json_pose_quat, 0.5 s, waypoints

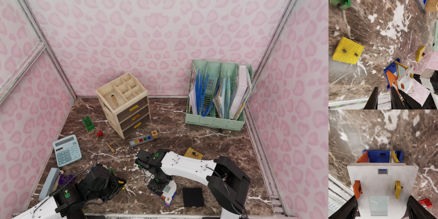R 153 -37 73, -1 -3 -100, 85 -53 0, 76. L 143 136 102, 42 -50 -76, 50 -58 65, 20. Camera -103 -57 912, 63 2 -77, 1 -100 -1
{"right": {"position": [0.153, -0.037, 0.073], "rotation": [0.009, 0.874, 0.486, -0.013], "gripper": 0.076}, "left": {"position": [0.143, 0.136, 0.102], "rotation": [0.327, 0.880, 0.324, 0.116], "gripper": 0.020}}

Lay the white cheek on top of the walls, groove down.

{"right": {"position": [0.154, -0.036, 0.081], "rotation": [0.002, 0.874, 0.487, 0.002], "gripper": 0.062}, "left": {"position": [0.142, 0.136, 0.102], "rotation": [0.327, 0.880, 0.325, 0.116], "gripper": 0.021}}
